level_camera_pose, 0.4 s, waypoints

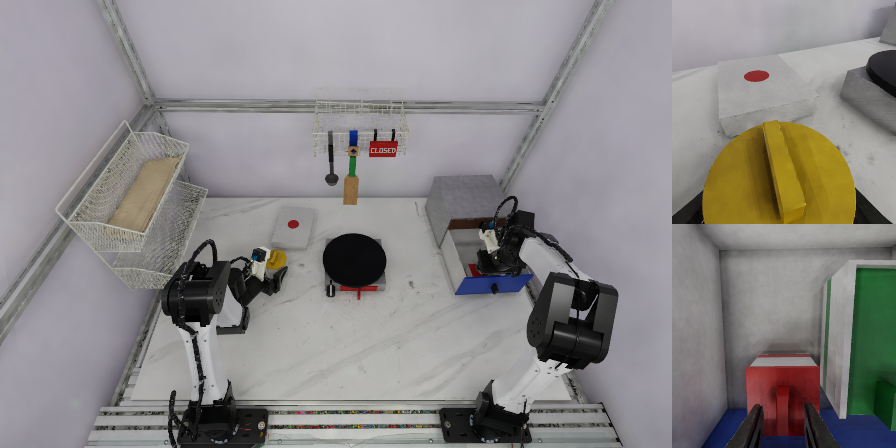R 448 803 516, -2 94 34, 100 0 6, 31. L -182 851 554, 47 25 85, 88 -2 -48, 72. Camera 890, 1 76 65, 100 -1 0
R612701379498594534600500506031 L455713388547525585588498452072

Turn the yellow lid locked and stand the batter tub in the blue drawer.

R610684379495594534599501510032 L459705375566523571573499432061
